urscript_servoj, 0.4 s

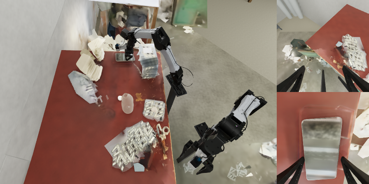R joints -58 127 103 -53 -12 -41, 285 -622 47, 30 -8 -95, -27 -96 -1, 94. L joints 20 63 72 -56 0 0, 279 333 278, 65 24 -72, 34 -94 -1, 94. Camera 535 353 1079, -18 -49 -85, -94 35 0
servoj([-1.0155, 2.2225, 1.7937, -0.9170, -0.2079, -0.7178]) # right
rq_move(2) # right
servoj([0.3572, 1.0921, 1.2648, -0.9832, 0.0058, 0.0036]) # left
rq_move(1) # left

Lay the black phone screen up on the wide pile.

servoj([-1.0146, 2.2343, 1.7835, -0.9122, -0.2065, -0.7096]) # right
rq_move(4) # right
